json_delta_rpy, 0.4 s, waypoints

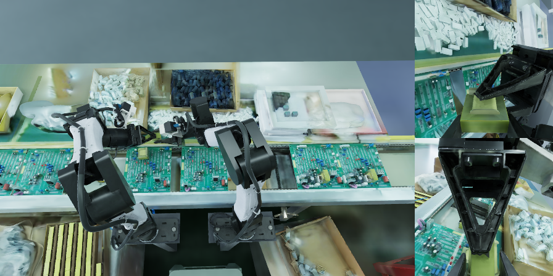R 288 132 144, -12 98 -17, 92 17 35, 31. L 276 155 159, 34 -71 -62, -14 -69 71, 43. Camera -118 -26 872, 48 -2 -88, -2 -100 1

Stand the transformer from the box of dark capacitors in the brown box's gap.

{"right": {"position": {"x": 0.0, "y": -0.1, "z": 0.7}, "rotation": {"roll": -0.1, "pitch": 0.1, "yaw": 0.5}, "grip": 0.50}, "left": {"position": {"x": 0.0, "y": 1.1, "z": -1.3}, "grip": 0.00}}
